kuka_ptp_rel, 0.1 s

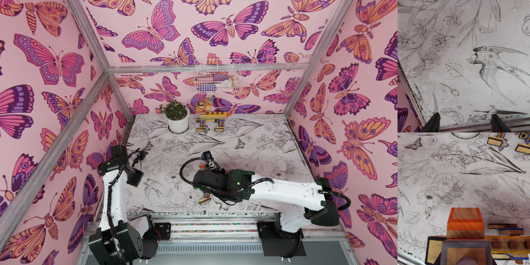R joints 78 88 85 -57 36 47, 178 32 246, 65 27 -71, 36 -93 -2, 31. L joints 19 63 56 -67 -1 40, 205 377 146, 24 9 -97, -33 -93 -17, 49. Camera -121 59 908, 62 1 -79, -1 -100 -2

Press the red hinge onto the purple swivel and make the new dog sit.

R: PTP_REL {A1 -0.03, A2 0.13, A3 0.20, A4 -0.17, A5 0.01, A6 -0.07}
R: GRIP(0.0)
L: GRIP(49.1)
